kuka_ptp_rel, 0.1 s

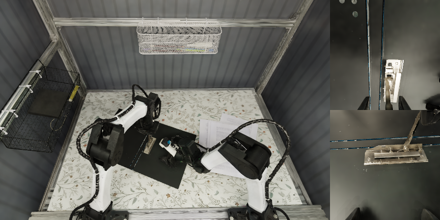R joints 45 117 43 40 -13 -9, 294 53 15, 41 74 -54, 88 -48 0, 68. L joints -25 121 98 -65 0 -4, 378 132 71, 4 -1 -100, -35 -94 0, 34. Camera -120 61 880, 63 -2 -78, -2 -100 0

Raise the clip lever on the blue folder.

R: PTP_REL {A1 0.02, A2 0.00, A3 0.05, A4 -0.13, A5 0.06, A6 -0.04}
R: GRIP(68.3)
L: PTP_REL {A1 0.13, A2 -0.70, A3 1.36, A4 -2.09, A5 -0.16, A6 0.46}
L: GRIP(49.9)
